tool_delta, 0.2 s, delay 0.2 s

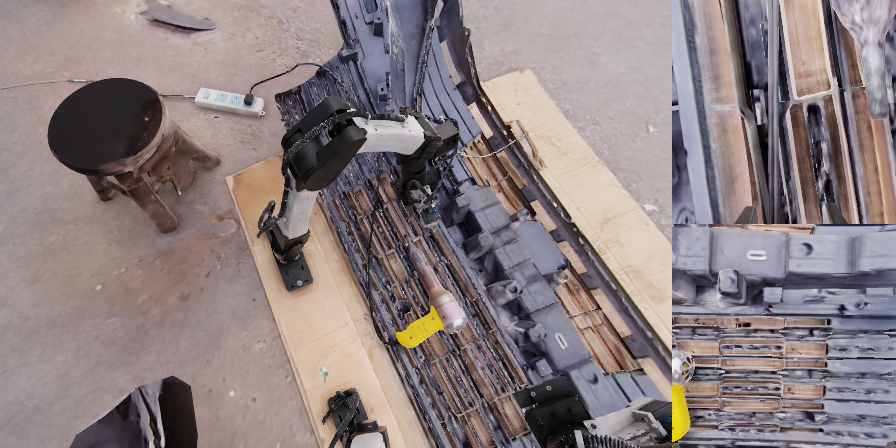R 314 557 -67, 44 88 20, 41 0 -91, 94. L 200 813 373, 20 91 -36, -96 10 -28, 31. Camera 888, 0 92 38, 100 0 0

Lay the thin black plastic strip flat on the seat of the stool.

L503493508505500501499
